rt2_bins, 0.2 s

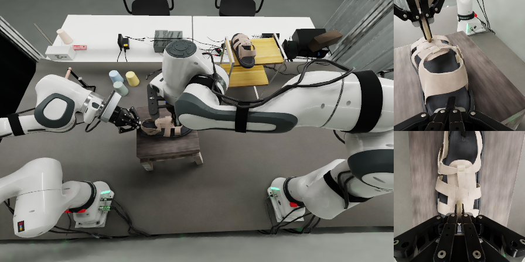R 282 67 344, -2 14 -99, 99 17 1, 5. L 270 215 304, -20 -76 -62, -96 27 -2, 1. Camera -22 -8 932, 40 -3 -92, -2 -100 2

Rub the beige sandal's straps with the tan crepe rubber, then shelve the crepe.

0 128 135 130 128 128 128 255 128 128 128 128 128 128 254
